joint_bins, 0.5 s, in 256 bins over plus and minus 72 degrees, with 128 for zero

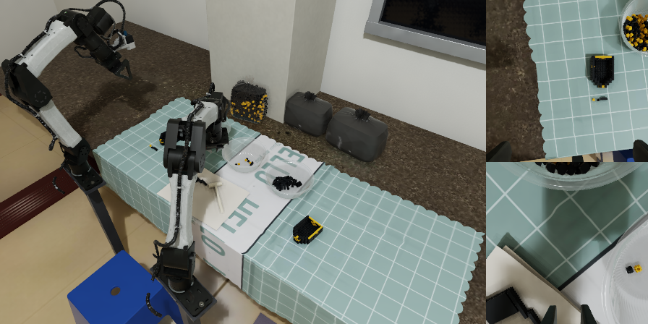R joints 36 123 105 -56 -6 -19, 382 -14 99, 16 25 -95, 82 -57 -1, 18. L joints 14 77 98 -84 7 11, 274 356 310, 46 -1 -89, 2 -100 2, 94. Camera -197 -759 921, 51 52 -69, 71 -70 0

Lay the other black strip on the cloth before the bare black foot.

114 153 160 124 133 134 50 128 128 128 128 128 128 255
